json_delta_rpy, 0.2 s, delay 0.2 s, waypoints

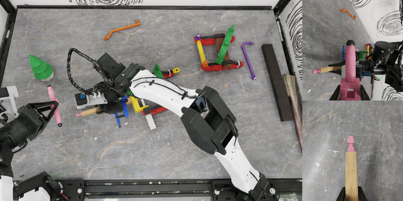R 266 168 60, -22 59 -78, 94 34 -1, 14. L 222 264 211, 73 -50 -46, 18 -51 84, 24. Camera -7 5 853, 36 -2 -93, -1 -100 2

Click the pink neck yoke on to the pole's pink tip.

{"right": {"position": {"x": 4.3, "y": -13.1, "z": 56.2}, "rotation": {"roll": 19.1, "pitch": 6.5, "yaw": 1.7}, "grip": 0.00}, "left": {"position": {"x": 0.1, "y": 0.7, "z": -0.5}, "rotation": {"roll": 0.2, "pitch": -0.1, "yaw": -0.1}, "grip": 0.14}}
